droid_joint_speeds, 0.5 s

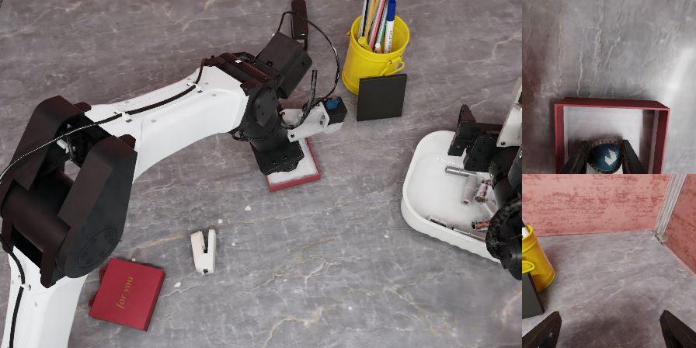R joints 1 89 20 52 8 3, 391 -323 101, 95 -13 -28, -13 -99 2, 94. L joints -36 128 97 -44 10 32, 367 -13 18, 10 -29 -95, -94 -33 0, 33. Camera -7 10 710, 45 2 -90, 1 -100 -2

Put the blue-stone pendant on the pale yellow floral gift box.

[0.00, 0.00, 0.00, 0.00, 0.00, 0.00, 0.00, 0.34, 0.07, 0.63, -0.54, -0.03, -0.11, 0.76]
